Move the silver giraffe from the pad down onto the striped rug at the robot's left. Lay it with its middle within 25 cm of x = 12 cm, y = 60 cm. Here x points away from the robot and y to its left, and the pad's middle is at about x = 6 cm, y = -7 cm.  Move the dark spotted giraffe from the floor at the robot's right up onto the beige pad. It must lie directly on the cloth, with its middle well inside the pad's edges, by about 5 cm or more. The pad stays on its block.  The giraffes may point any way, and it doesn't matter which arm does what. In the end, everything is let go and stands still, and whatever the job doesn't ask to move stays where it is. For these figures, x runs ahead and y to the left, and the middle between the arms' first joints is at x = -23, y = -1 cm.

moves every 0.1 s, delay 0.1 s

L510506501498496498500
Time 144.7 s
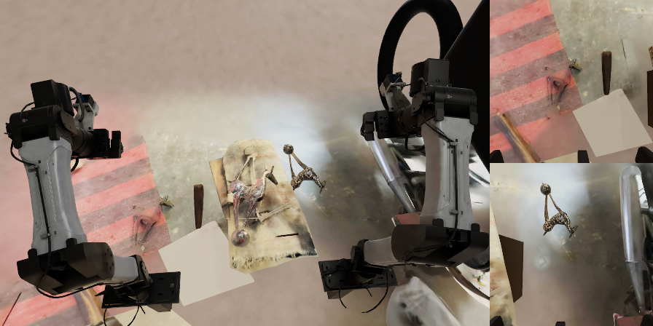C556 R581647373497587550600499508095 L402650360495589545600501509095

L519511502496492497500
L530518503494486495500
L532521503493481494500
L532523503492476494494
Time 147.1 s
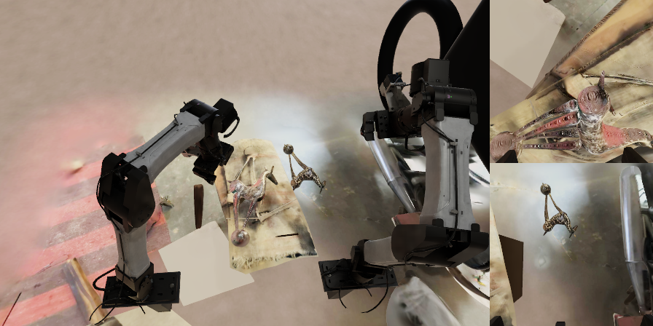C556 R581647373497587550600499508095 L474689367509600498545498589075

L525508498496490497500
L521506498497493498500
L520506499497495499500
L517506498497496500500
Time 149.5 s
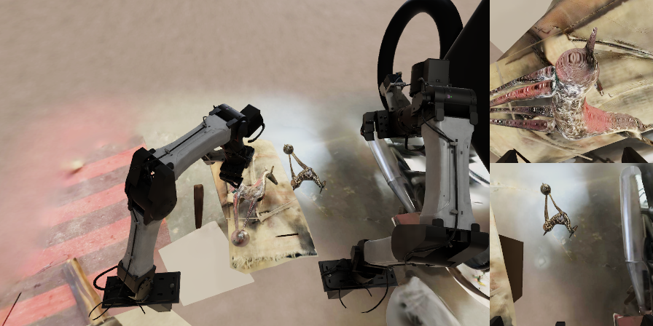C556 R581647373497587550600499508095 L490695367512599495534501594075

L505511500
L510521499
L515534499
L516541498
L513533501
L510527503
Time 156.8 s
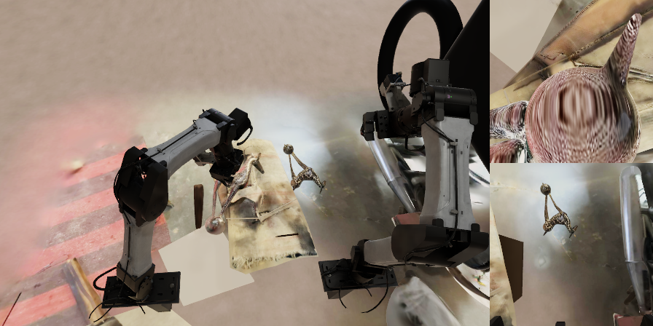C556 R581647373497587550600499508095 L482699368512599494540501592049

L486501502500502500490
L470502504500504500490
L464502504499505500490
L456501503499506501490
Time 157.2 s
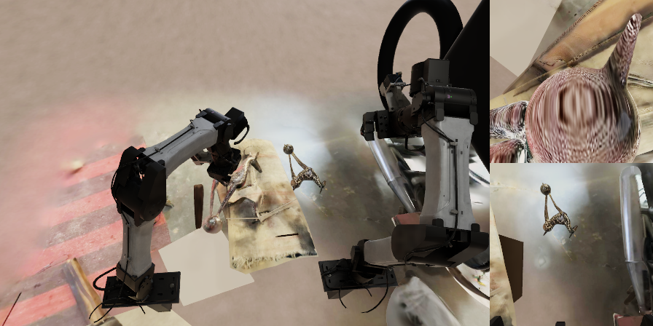C556 R581647373497587550600499508095 L478700369512599494540500591049

L457501502500507500490
L455502499499509500490
L454504500499509500490
L454505501499509500490
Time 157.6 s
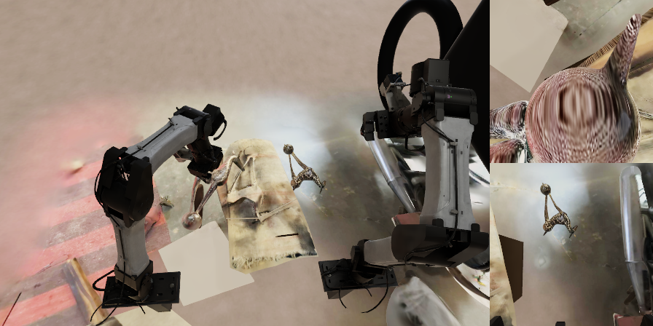C556 R581647373497587550600499508095 L464700371512599494543500590049

L455508499499510500490
L455509499499510500490
L455510500499511500490
L455511501500511500490
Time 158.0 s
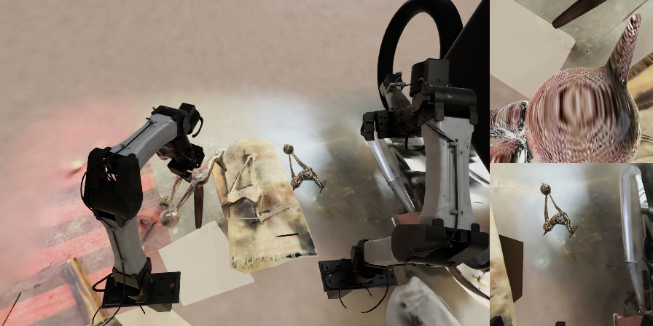C556 R581647373497587550600499508095 L450701373512599493547500588049

L456513500500511500490
L457515499499510500490
L458516500499510500490
L458518501499510501490
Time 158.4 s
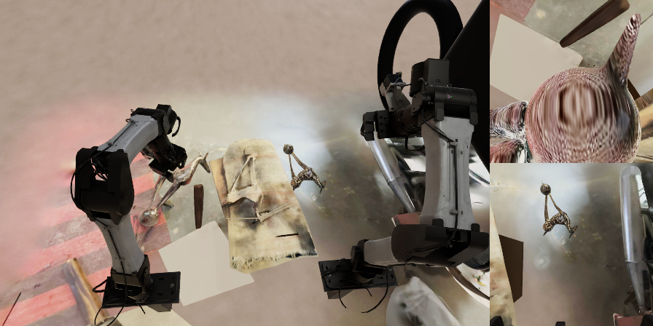C556 R581647373497587550600499508095 L436704375512599493552499585049

L458523500498511501490
L458528499497511501490
L458534498496511502490
L459538498495510502490
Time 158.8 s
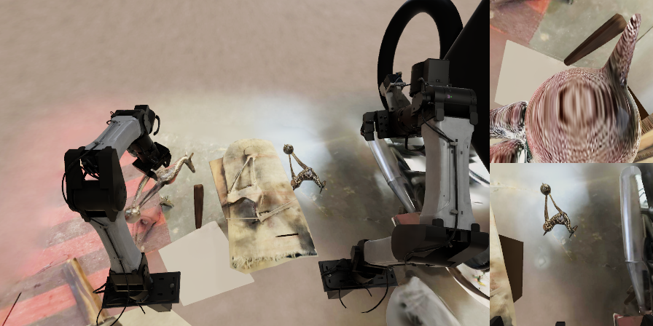C556 R581647373497587550600499508095 L422707377512599496557496582049

L460539498495510502490
L461539499495510501490
L462540498496510501490
L462540499496510501490
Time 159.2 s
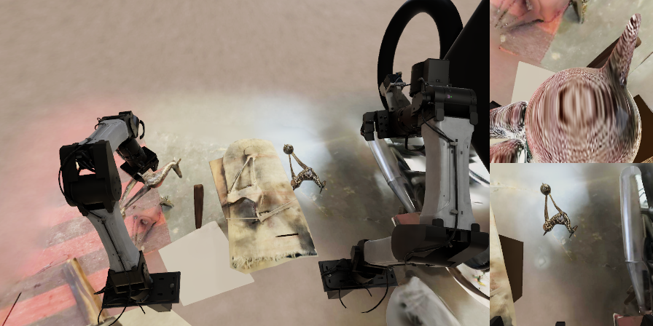C556 R581647373497587550600499508095 L410716379512599494562497578049

L463541500497510501490
L464541501497510501490
L465541502497510501490
L465540504498510502490
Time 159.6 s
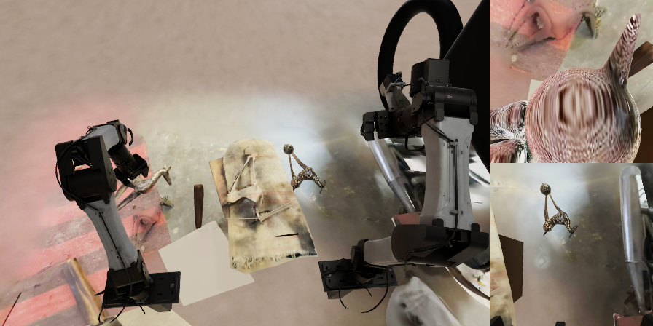C556 R581647373497587550600499508095 L399726379512599492567498574049

L466541504498509502490
L467542502498509502490
L467543501498509501490
L468544500497509501490
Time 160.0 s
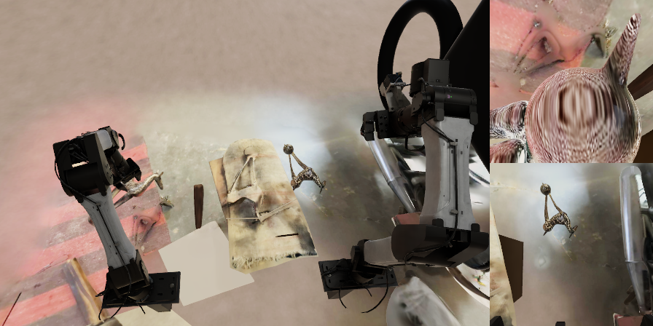C556 R581647373497587550600499508095 L389737382511599492571498570049

L468544500497509501490
L469545500497509501490
L471545498497509501490
L471546497497508501490
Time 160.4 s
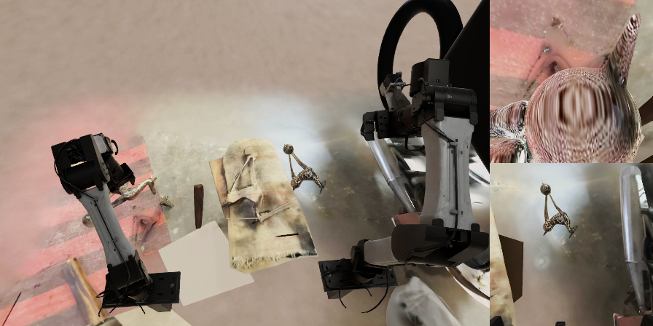C556 R581647373497587550600499508095 L380748384510599492576497565049

L472547496497508501490
L473548495496507501490
L474549494496506501490
L476549494496505501490
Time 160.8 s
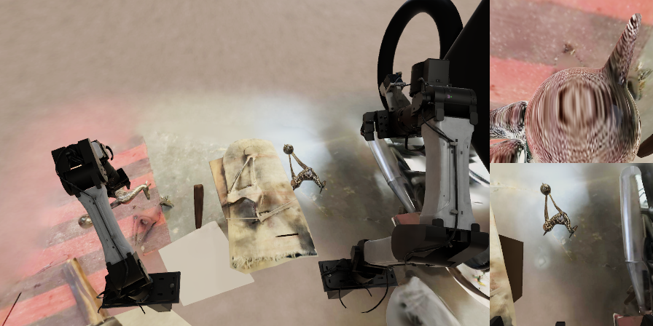C556 R581647373497587550600499508095 L371760386509599492579497561049

L478550492496504500490
L480551492496503500490
L484551490496502500490
L488548489495502500490
